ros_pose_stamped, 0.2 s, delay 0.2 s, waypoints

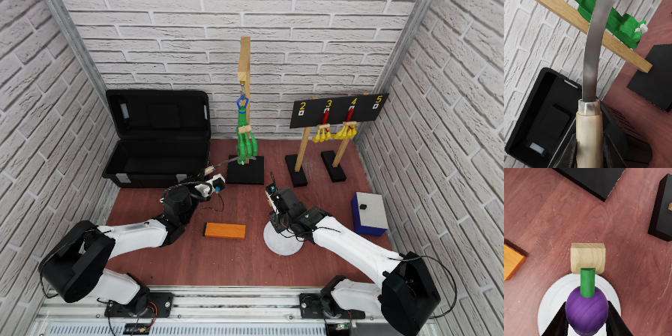R 268 -146 127, 56 16 -81, 47 -87 16, 35. L 382 123 206, 97 -23 -10, -21 -49 -85, 22. Camera -140 -39 904, 62 -1 -79, 0 -100 1
right_pose: {position: {x: 0.2679, y: -0.1456, z: 0.1269}, orientation: {x: 0.916, y: 0.259, z: 0.308, w: 0.000}}
right_gripper: {position: 0.0349}
left_pose: {position: {x: 0.3822, y: 0.1226, z: 0.2056}, orientation: {x: -0.601, y: 0.435, z: -0.620, w: 0.257}}
left_gripper: {position: 0.0223}

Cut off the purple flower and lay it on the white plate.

right_pose: {position: {x: 0.2231, y: -0.1779, z: 0.0482}, orientation: {x: 0.964, y: 0.260, z: 0.056, w: -0.012}}
right_gripper: {position: 0.0297}
left_pose: {position: {x: 0.3504, y: 0.1919, z: 0.2113}, orientation: {x: -0.595, y: 0.435, z: -0.629, w: 0.245}}
left_gripper: {position: 0.0000}
